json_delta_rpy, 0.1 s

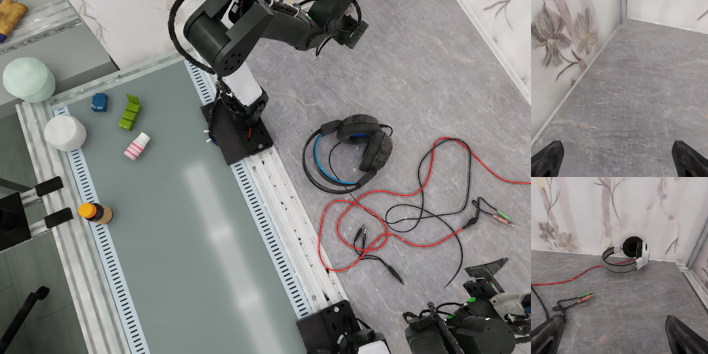R 349 -303 146, 98 11 -14, 11 -99 2, 97. L 346 430 104, 74 36 -57, 41 -91 -4, 96. Camera -106 -60 876, 10 23 -97, 91 -41 0

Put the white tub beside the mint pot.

{"left": {"position": {"x": -20.7, "y": 12.6, "z": 10.0}, "rotation": {"roll": -1.5, "pitch": 2.4, "yaw": 3.3}}}
